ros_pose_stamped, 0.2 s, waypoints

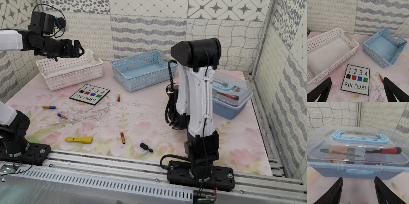R 317 -310 71, 82 -54 -20, -54 -84 8, 59. L 359 236 229, 84 -14 -53, -8 -99 14, 94. Camera -486 -237 638, 80 13 -59, 16 -99 0
right_pose: {position: {x: 0.3168, y: -0.3103, z: 0.0710}, orientation: {x: 0.751, y: -0.195, z: 0.596, w: 0.206}}
right_gripper: {position: 0.0594}
left_pose: {position: {x: 0.3591, y: 0.2360, z: 0.2295}, orientation: {x: 0.875, y: -0.001, z: 0.477, w: 0.078}}
left_gripper: {position: 0.0936}

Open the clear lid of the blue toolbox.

right_pose: {position: {x: 0.3093, y: -0.2974, z: 0.0971}, orientation: {x: 0.736, y: -0.220, z: 0.610, w: 0.194}}
right_gripper: {position: 0.0598}
left_pose: {position: {x: 0.3591, y: 0.2360, z: 0.2296}, orientation: {x: 0.875, y: -0.001, z: 0.477, w: 0.078}}
